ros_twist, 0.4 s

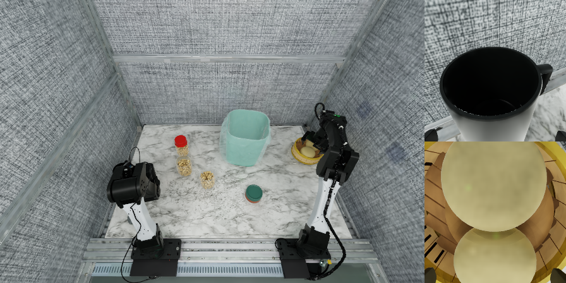R 484 -489 92, 13 -5 -99, -70 -72 -6, 91. L 326 504 66, 43 86 -28, 89 -46 -3, 93. Camera -121 71 876, 64 0 -77, 0 -100 0

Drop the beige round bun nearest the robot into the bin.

right_twist: {linear: {x: -0.002, y: 0.000, z: -0.048}, angular: {x: 0.00, y: 0.02, z: 0.00}}
right_gripper: {position: 0.089}
left_twist: {linear: {x: 0.016, y: 0.043, z: -0.008}, angular: {x: 0.01, y: -0.02, z: 0.03}}
left_gripper: {position: 0.094}
